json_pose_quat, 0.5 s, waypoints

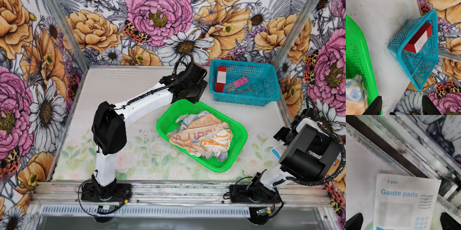R 203 -496 42, 9 -26 -96, -78 -62 10, 92. L 387 -86 224, 59 -45 -67, 53 -41 74, 47. Camera -183 27 888, 55 1 -84, 1 -100 0
{"right": {"position": [0.203, -0.496, 0.042], "rotation": [0.099, 0.895, -0.424, 0.095], "gripper": 0.092}, "left": {"position": [0.387, -0.086, 0.224], "rotation": [0.363, 0.820, 0.404, 0.179], "gripper": 0.047}}

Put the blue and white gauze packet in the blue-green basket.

{"right": {"position": [0.188, -0.493, 0.032], "rotation": [0.082, 0.865, -0.490, 0.065]}, "left": {"position": [0.386, -0.085, 0.223], "rotation": [0.361, 0.821, 0.404, 0.179], "gripper": 0.048}}
